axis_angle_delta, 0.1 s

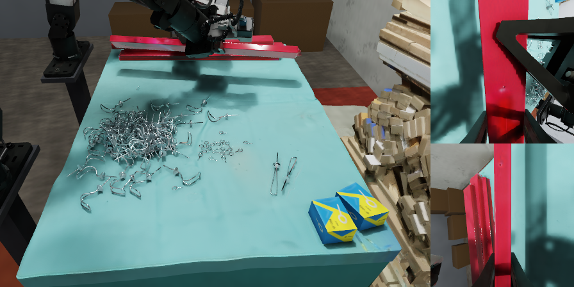R 396 104 84, 54 53 -65, -15 -70 -70, 15. L 317 132 86, 10 -72 -69, -15 -70 70, 39. Camera 331 -604 391, 6 76 -64, 100 -7 0

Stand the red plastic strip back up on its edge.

right gripper: 0.4
left rotation: -0.30 0.60 0.74 0.1; gripper: 3.1
